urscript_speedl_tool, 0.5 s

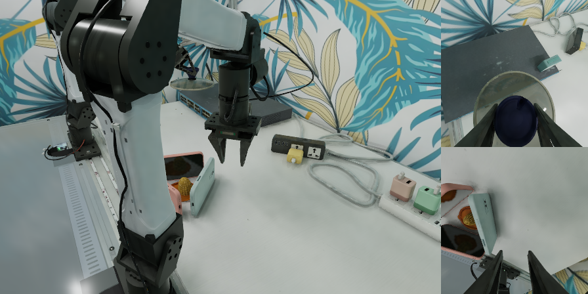R 28 304 505, 2 100 0, 95 -1 -30, 38. L -102 246 1034, 68 73 7, 14 -4 -99, 54. Camera 432, 0 48 88, 100 0 0

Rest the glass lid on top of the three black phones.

speedl(in_tool([-0.023, 0.064, -0.002, 0.01, 0.01, 0.01]), a=5) # right
rq_move(150) # right
speedl(in_tool([-0.021, 0.115, -0.039, 0.01, -0.01, 0.00]), a=5) # left
rq_move(218) # left
